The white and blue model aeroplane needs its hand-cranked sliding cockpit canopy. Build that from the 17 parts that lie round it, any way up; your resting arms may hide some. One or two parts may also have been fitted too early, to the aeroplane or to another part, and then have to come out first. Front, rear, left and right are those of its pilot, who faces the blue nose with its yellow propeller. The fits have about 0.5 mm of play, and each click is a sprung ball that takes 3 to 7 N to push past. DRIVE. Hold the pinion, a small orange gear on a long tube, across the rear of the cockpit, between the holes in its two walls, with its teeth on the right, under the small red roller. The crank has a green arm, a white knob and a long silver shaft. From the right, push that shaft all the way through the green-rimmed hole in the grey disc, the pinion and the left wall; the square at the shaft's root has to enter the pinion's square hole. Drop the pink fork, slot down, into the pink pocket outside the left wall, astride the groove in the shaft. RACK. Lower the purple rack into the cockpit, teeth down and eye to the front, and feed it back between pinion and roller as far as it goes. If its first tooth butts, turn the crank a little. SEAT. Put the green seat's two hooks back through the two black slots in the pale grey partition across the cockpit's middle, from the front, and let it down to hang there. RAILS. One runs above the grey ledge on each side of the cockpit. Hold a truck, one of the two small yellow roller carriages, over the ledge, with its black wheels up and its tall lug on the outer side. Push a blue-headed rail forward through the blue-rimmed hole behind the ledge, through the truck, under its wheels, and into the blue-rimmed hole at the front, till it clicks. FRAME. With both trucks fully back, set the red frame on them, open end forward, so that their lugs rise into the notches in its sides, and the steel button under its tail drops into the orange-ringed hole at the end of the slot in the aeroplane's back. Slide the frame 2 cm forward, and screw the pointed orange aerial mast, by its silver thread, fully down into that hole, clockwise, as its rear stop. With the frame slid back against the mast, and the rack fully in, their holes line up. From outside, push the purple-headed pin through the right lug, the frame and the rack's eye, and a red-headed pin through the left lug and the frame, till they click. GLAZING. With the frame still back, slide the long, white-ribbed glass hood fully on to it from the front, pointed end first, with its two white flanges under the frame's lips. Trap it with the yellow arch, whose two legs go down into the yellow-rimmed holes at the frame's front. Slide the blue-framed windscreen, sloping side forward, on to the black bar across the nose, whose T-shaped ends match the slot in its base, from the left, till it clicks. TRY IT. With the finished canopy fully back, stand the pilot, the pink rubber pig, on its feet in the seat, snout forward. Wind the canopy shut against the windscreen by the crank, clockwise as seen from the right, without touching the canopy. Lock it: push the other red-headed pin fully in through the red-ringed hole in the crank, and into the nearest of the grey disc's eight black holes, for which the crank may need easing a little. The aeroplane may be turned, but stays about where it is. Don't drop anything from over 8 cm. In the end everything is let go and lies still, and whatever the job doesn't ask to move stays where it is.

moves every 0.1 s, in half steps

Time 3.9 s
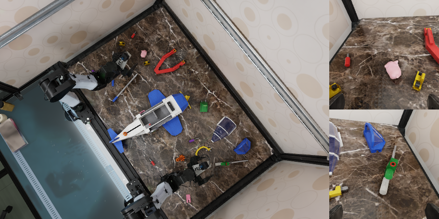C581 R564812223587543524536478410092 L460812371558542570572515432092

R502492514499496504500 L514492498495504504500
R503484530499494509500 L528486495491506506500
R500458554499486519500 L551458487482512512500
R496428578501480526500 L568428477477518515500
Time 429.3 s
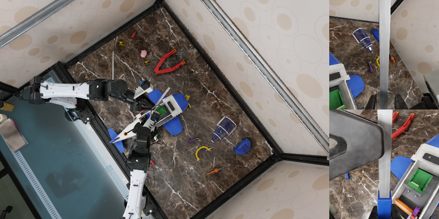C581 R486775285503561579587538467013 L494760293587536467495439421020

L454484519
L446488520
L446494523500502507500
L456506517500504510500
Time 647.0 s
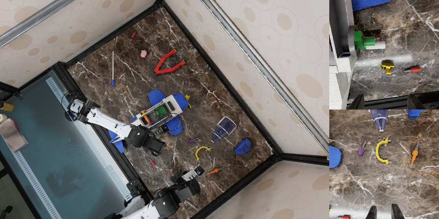C581 R535774219539585534565501424017 L489796259510599494553490416048

L484458670507460507500
L466466665507462507500
L459464657507462505500
L448464655505460503500
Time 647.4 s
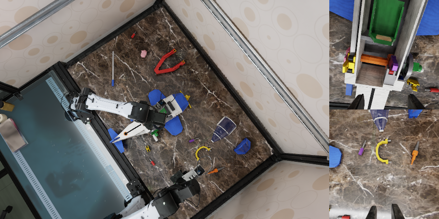C581 R535774219539585534565501424017 L486795285503600498571496429048

L444464654506460502500
L430468649507458505500
L419472644507458505500
L405478636507458507500
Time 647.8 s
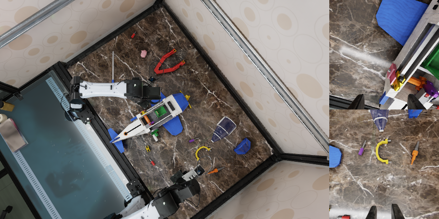C581 R535774219539585534565501424017 L476793309499600499586501448048

L394480631507456507500
L382482620507456507500
L374484611507454507500
L362488596506454509500
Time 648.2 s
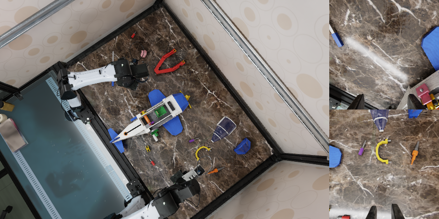C581 R535774219539585534565501424017 L459794329494600498596506472048

L358492585505452511500
L359516566505454511500
L363540550503456512500
L407566530504472508493
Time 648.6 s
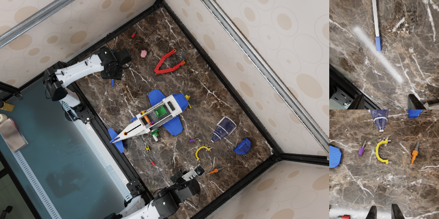C581 R535774219539585534565501424017 L437799339486599493599514497047

L456582520507486500493
L496572516511496495491
L508556516511498491495
L512526518513498489500
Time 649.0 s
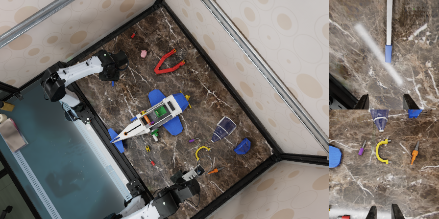C581 R535774219539585534565501424017 L433810340485599493599515501038

L507512515510498493500
L503500512510500497500
L500498507508500499500
L495496507507500500500
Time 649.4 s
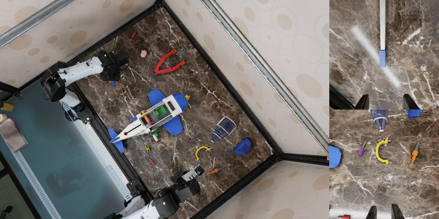C581 R535774219539585534565501424017 L434811341488599495599512501038

L494496505
L491496506
L492496504
L491496506
L492496504
L492496504
L492496504
L491496506
L492496504
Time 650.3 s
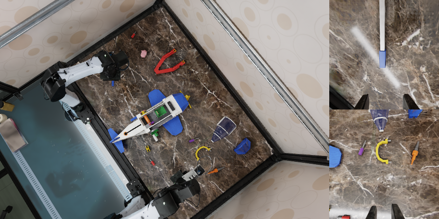C581 R535774219539585534565501424017 L434811341488599495599512501038

L492496504
L493496503
L493496503
L493496503
L493496503
L493496503
L494496501
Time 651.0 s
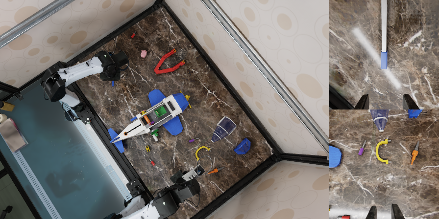C581 R535774219539585534565501424017 L434812341487599496599513501038

L496494502
L499494502
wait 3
R485508504501502498500
R471518509
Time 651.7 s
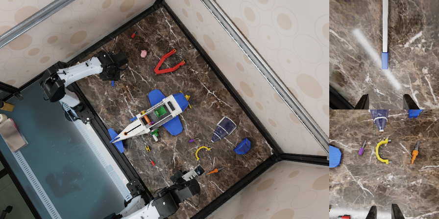C581 R534774219539585534565501424017 L433811341487599497599513501038

R442538515503508495505
R422548523506512492505
R404558527508518489507
R401562528509526487500
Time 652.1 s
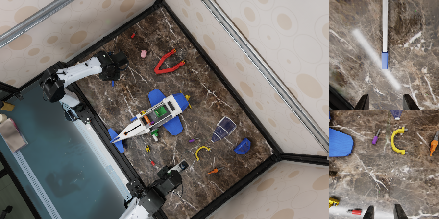C581 R517784224539585536568500427023 L433811341488599497599513501038

R403566529510532485506
R410568526512540484500
R416564524516546482506
R420562522518552481500
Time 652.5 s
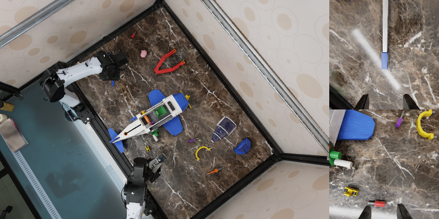C581 R495796231543583537568498426030 L433811341488599497599513502038

R422562523521554481506
R421564525521554481500
R419566523524550480506
R415562525528546481500
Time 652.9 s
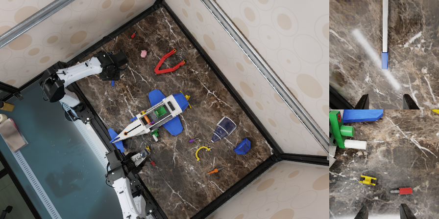C581 R477811235554579529556491418037 L433811341488599497599513502038

R446550530530538485500
R476540540531532491500
R510522534528524495500
R521512525519514494500
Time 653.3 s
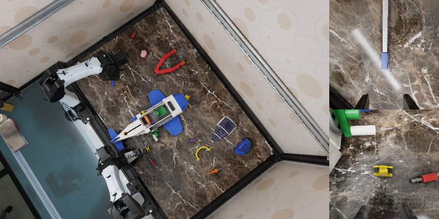C581 R471819240559575529545499411038 L433811341488599497599513502038

R526504516513506492500
R526504504505502489500
R526502499501500488500
R522498496499500487500
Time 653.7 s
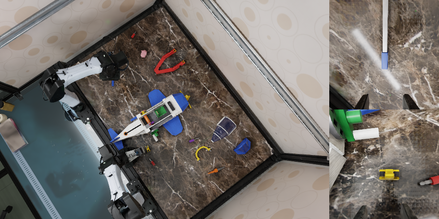C581 R471821242558575531542505410038 L433811341488599497599513502038

R522496494498500486500
R520494492496498485500
R521494491496498485500
R521494491496498485500
R521496491496498485500
R521496491496498485500
R521496491496498485500
R521496491496498485500
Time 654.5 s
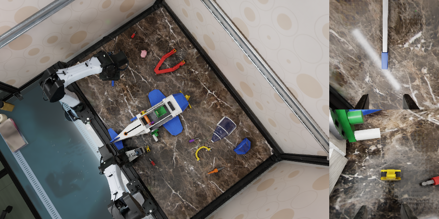C581 R471821243559574532542505410038 L433811341488599497599513502038

R523496489496498485500
R520496490495500487500
R516496492495500489500
R516496492495500489500
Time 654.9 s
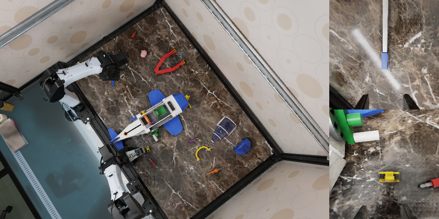C581 R472821242560574532543505410038 L433811341488599497599513502038

R516496492495500489500
R516496492495500489500
R516496492495500489500
R516496492495500489500
R513496492496500492500
R509496494497500493500
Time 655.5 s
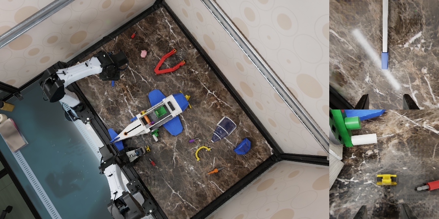C581 R473820242562572531543502410038 L433811341488599497599513502038

R506498495
R505500496
R502500497
hold
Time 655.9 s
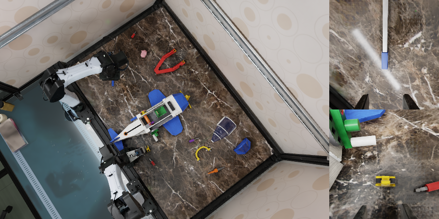C581 R474820242563571531543502410038 L433811341488599497599513502038

hold
R509510501500500497500
R515520503500502493500
R521530508501504491500
R521532515505502493500
R518528520508502496500
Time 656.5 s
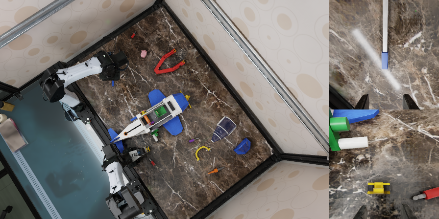C581 R478825241567569528541498409038 L433811341488599497599513502038

R512520521508500499500
R508516520508500499500
R507514517507498500500
R508514516
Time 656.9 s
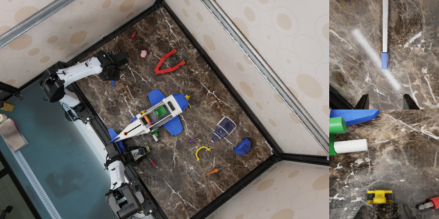C581 R480827243568567529540499408038 L433811341488599497599513502038

R510512514
R508512516
R507512515
R503508512
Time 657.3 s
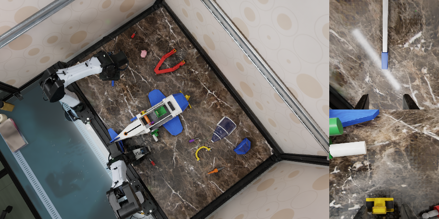C581 R482829244568567529540499409038 L433811341488599497599513502038

R499504512
R497502508
R497502508
R498502506
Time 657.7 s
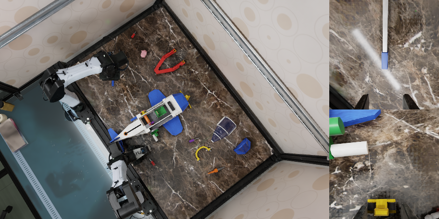C581 R482829244568567530541500409038 L433811341488599497599513502038

R498502506
R499500504
R499500504
R499500504
R499500504
R499500504
hold
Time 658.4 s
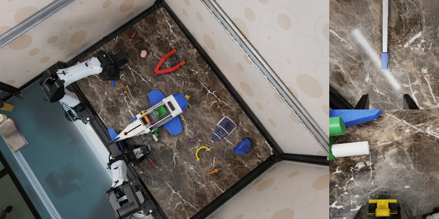C581 R482829245568567531541500409038 L433811341488599497599513502038

hold
hold
R499500502500500500462
R500500500500500500462
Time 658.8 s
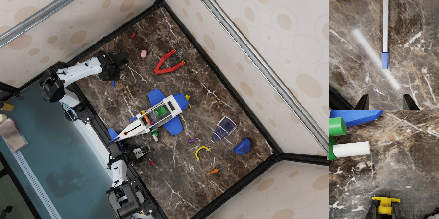C581 R482830245568567531541501409017 L433811341488599497599513502038

R500500500500500500482
R500500500500500500486
R500500500500500500486
R500500500500500500486
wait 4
R500490500 L496524499
R500482500 L493548500
R499456502497500500490 L491568499
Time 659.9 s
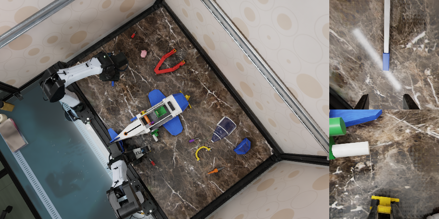C581 R482829245568567530541499409015 L432814341486599497599514502038

R498432506495498504490 L494574501
R492408531477488515490 L504558505
R487400549455476525490 L507546507
R485394551440460536490 L509530509
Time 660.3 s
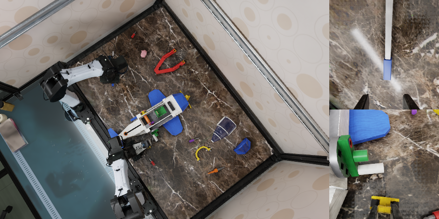C581 R483815252563573527544496410015 L432821340487599497599513502038

R484394540433446543490 L505524506
R487390518436430548490 L502520504
R485380504444420551490 L499520502
R485388494459410550490 L497520500
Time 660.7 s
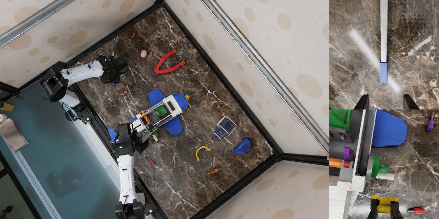C581 R485796260541589520567486427015 L433821341489599498599511502038

R481396492475404549490 L496518499
R483428500492398546490 L496518499
R481452516506396543490 L496518499
R482482536517396542490 L496518499
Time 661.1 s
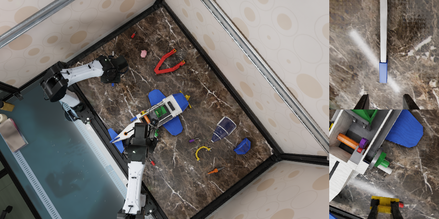C581 R490787259514596523591496459015 L433821341489599498599511502038

R481496558530396541490 L496518499
R486508574544396534490 L496518499
R490526579551398529490 L496516499
R496530574560402519490 L497510500
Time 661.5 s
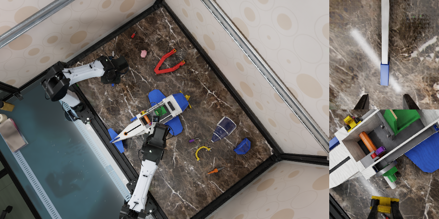C581 R494793264489594533599512499015 L432823340487599497599513501038

R505518572572406512490 L499504502
R506498563577418506490
R507486559579426500490
R497476552568440497490
